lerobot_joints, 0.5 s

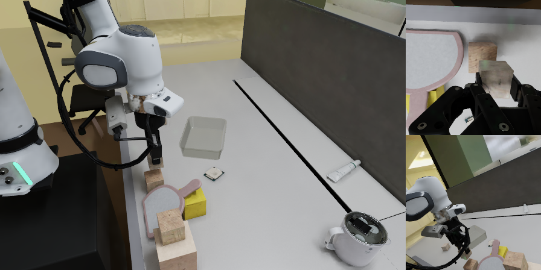R joints 17 2 -26 -167 9 169 -19, 331 -70 114, -1 1 -100, 1 100 1, 40. Camera 283 -641 607, 25 76 -60, 95 -31 1
{"j1.pos": 16.6, "j2.pos": 2.2, "j3.pos": -26.4, "j4.pos": -166.7, "j5.pos": 9.4, "j6.pos": 169.2, "j7.pos": -19.5, "grip.pos": 46}

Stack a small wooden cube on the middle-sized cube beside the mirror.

{"j1.pos": 13.4, "j2.pos": 5.8, "j3.pos": -23.3, "j4.pos": -165.9, "j5.pos": 24.2, "j6.pos": 171.8, "j7.pos": -35.1, "grip.pos": 1}
